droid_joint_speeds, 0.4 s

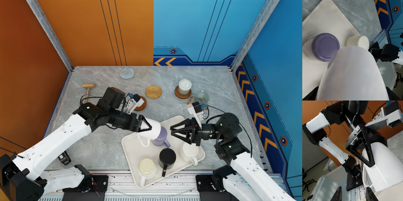R joints 20 44 24 21 -68 36, 147 -82 280, 2 100 1, 82 -2 -57, 29. L joints -36 72 63 -45 38 -26, 190 35 224, 0 -77 -64, -40 -59 70, 79. Camera -90 1 847, 55 0 -84, 0 -100 0

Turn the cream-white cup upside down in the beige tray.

[0.00, 0.00, 0.00, 0.01, 0.00, 0.00, 0.68, -0.20, 0.29, 0.35, -0.50, -0.57, 0.15, 0.59]
